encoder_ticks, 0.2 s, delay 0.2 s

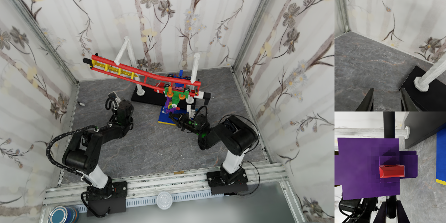R joints 28 100 22 73 -23 87, 325 -60 127, 63 77 -10, -4 -10 -99, 14. L joints -24 99 45 31 -37 -28, 448 222 144, 92 26 -30, 33 -92 20, 35. Camera -129 -4 961, 50 -3 -86, -10 -99 -2
2361,3191,2300,2884,1785,3036,14,1777,3173,2560,2406,1624,1731,35

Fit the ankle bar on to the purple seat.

2361,3191,2300,2884,1785,3036,0,1874,3242,2671,2197,1538,1634,36
